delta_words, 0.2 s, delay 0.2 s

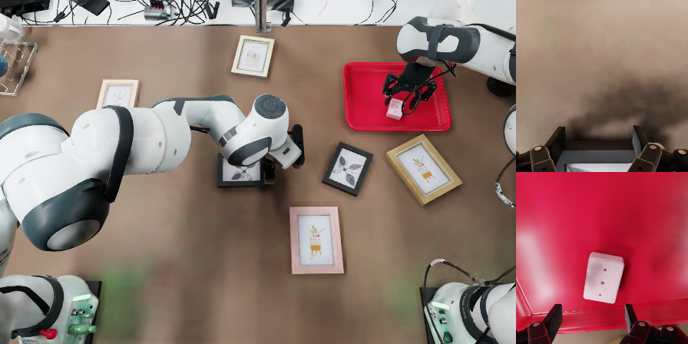R 423 908 581, -9 97 -23, 98 5 -18, 72. L 8 961 392, -1 100 -1, 3 -1 -100, 75. Camera 973, -2 93 37, 100 3 0

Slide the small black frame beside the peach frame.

R left 29 up 4 near 58 tipaway 8 ccw 30 tipleft 3 open 1 L left 77 away 6 ccw 11 close 1
